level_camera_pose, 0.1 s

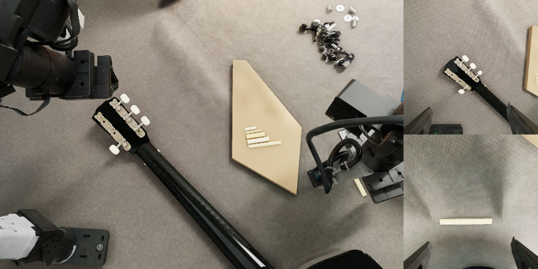R 197 663 151, 0 100 0, -32 0 95, 91. L -267 473 265, 3 95 31, 100 -2 -5, 84. Camera 706, -15 93 33, 99 16 0
R549666288500600500468500595091 L433618316503595531600498495084

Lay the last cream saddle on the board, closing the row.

R549667287501600499468502595091 L432616316503594534600498495085
